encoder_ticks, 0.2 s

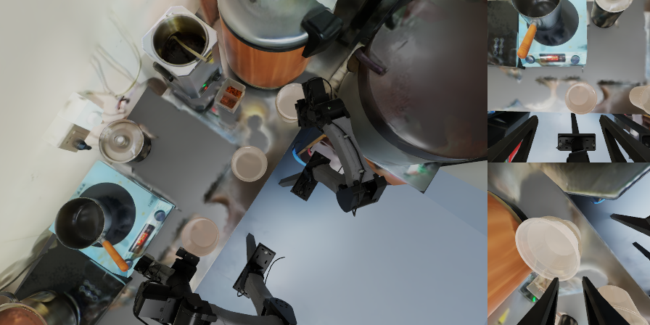R joints -39 65 60 -66 2 95, 182 -379 161, 23 -21 -95, -67 67 -31, 36. L joints 13 76 98 -85 7 11, 270 275 303, 46 -1 -89, 0 -100 1, 92. Camera 205 -9 1055, 7 -11 -99, -85 -53 0
1600,2789,2729,1296,2068,3133,36,2193,2912,3164,1083,2125,2177,92

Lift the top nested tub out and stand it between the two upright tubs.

1601,2788,2728,1295,2077,3138,36,2193,2912,3164,1083,2125,2177,92
